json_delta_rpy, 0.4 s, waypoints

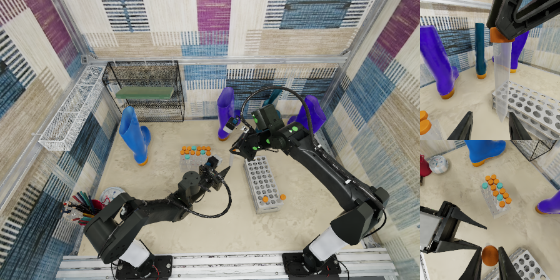R 330 -30 280, 32 61 -72, 88 -48 -2, 20. L 316 5 189, 71 -70 -7, -70 -71 -1, 39. Camera -114 60 889, 62 0 -78, -2 -100 -1

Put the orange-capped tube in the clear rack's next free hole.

{"right": {"position": {"x": 6.4, "y": 2.7, "z": 7.6}, "rotation": {"roll": 1.1, "pitch": -1.7, "yaw": -1.3}, "grip": 0.14}, "left": {"position": {"x": 19.0, "y": -19.8, "z": 11.7}, "rotation": {"roll": -1.7, "pitch": -0.7, "yaw": 0.1}, "grip": 0.44}}
